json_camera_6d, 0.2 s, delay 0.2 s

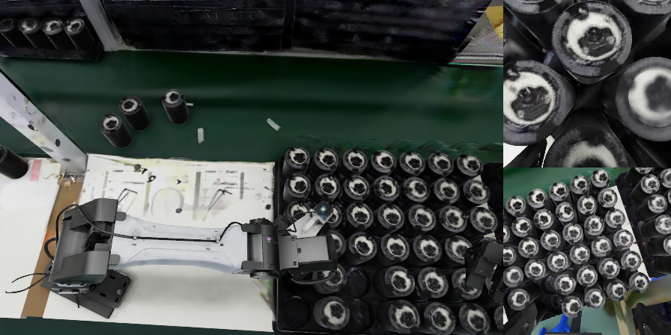R 372 146 477, 18 -5 98, 93 33 -16, 95. L 104 163 718, 36 5 93, 69 66 -30, 72. Camera 801, 0 -41 -91
{"right": {"position": [0.372, 0.146, 0.477], "rotation": [0.321, -0.941, -0.106, 0.929, 0.335, -0.156], "gripper": 0.095}, "left": {"position": [0.104, 0.163, 0.718], "rotation": [0.632, -0.747, -0.207, 0.686, 0.663, -0.299], "gripper": 0.072}}

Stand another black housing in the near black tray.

{"right": {"position": [0.372, 0.146, 0.477], "rotation": [0.322, -0.941, -0.106, 0.929, 0.335, -0.156], "gripper": 0.095}, "left": {"position": [0.091, 0.156, 0.675], "rotation": [0.648, -0.735, -0.201, 0.677, 0.676, -0.292], "gripper": 0.073}}
